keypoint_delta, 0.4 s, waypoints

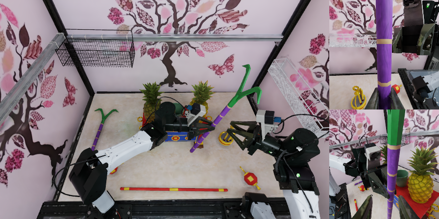R 236 485 317, -84 0 54, 54 15 83, 39. L 180 536 357, 100 -1 -6, -6 -2 -100, 17. Camera 880, 0 77 63, 100 0 0

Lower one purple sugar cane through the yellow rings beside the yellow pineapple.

R478494487526508553540511530 L498498499501499518499498485
